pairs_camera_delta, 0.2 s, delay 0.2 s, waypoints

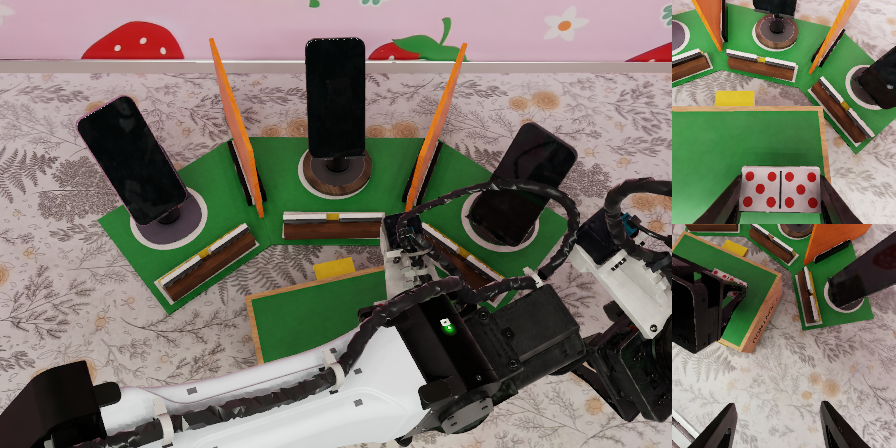R 219 94 580, -37 7 93, 77 -54 34, 62. L 68 88 679, -9 -19 98, 98 -20 6, 53. Camera 759, 0 -53 -85

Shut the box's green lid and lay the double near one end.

R: position x=-1 y=+1 z=+1 rotation rx=-0.6 ry=+0.4 rz=+0.5 grip=+1 | L: position x=-1 y=+2 z=+0 rotation rx=-0.9 ry=+0.1 rz=+0.4 grip=-11
